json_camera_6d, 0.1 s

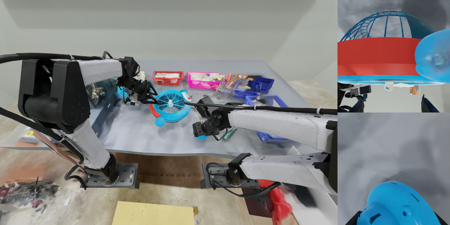R 174 105 589, -3 39 92, 99 -9 7, 70. L -70 -77 590, 70 38 61, -11 -78 62, 61. Camera 564, 1 -61 -79
{"right": {"position": [0.174, 0.105, 0.589], "rotation": [-0.110, -0.914, 0.389, 0.994, -0.089, 0.071], "gripper": 0.070}, "left": {"position": [-0.070, -0.077, 0.590], "rotation": [-0.706, 0.498, 0.503, -0.111, -0.780, 0.616], "gripper": 0.061}}

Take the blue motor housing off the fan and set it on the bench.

{"right": {"position": [0.176, 0.109, 0.589], "rotation": [-0.114, -0.914, 0.390, 0.993, -0.092, 0.075], "gripper": 0.059}, "left": {"position": [-0.070, -0.077, 0.590], "rotation": [-0.706, 0.498, 0.503, -0.111, -0.780, 0.616], "gripper": 0.060}}
